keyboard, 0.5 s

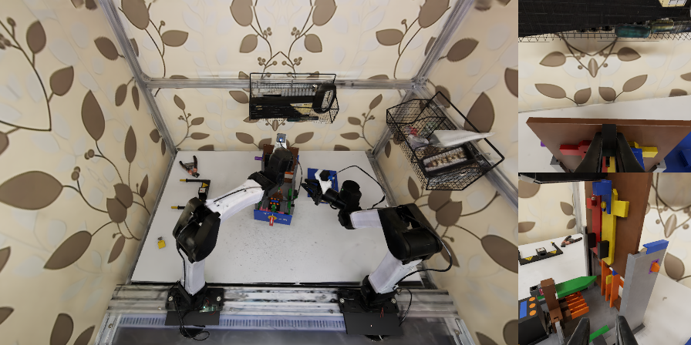R 191 726 530, -76 10 65, 65 0 76, 21. L 81 612 604, 16 26 95, 99 -1 -17, 12. Camera 889, -1 78 63, 100 1 0

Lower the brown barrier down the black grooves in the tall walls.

L> f12 x2
